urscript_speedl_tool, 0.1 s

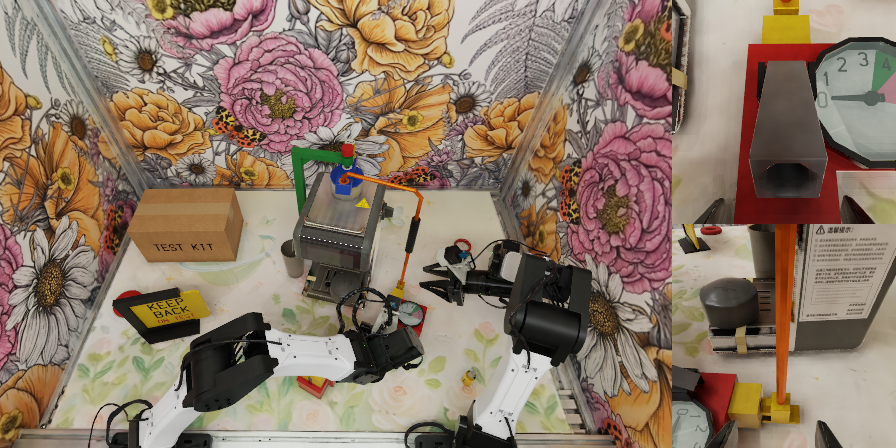R 217 786 482, -89 33 32, 34 -1 94, 43. L 110 856 369, 25 71 66, 93 1 -37, 65. Camera 883, 0 77 64, 100 1 0

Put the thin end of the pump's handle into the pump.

speedl(in_tool([0.000, 0.000, 0.000, 0.00, 0.00, 0.00]), a=5) # right
rq_move(138) # right
speedl(in_tool([-0.006, 0.006, -0.025, -0.04, -0.04, -0.03]), a=5) # left
rq_move(80) # left
